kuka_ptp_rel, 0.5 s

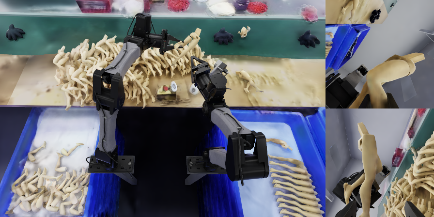R joints 6 69 31 40 -15 80, 385 -143 275, 93 36 4, 9 -14 -99, 62. L joints -17 125 117 -16 72 -105, 465 -86 306, -3 -99 -14, 63 -13 77, 19. Camera -162 -7 884, 46 0 -89, 0 -100 1

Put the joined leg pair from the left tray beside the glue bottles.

R: PTP_REL {A1 -0.05, A2 0.19, A3 -0.04, A4 0.78, A5 -0.12, A6 -0.11}
R: GRIP(62.5)
L: PTP_REL {A1 -0.02, A2 -0.15, A3 -0.61, A4 1.90, A5 0.32, A6 -1.38}
L: GRIP(0.0)
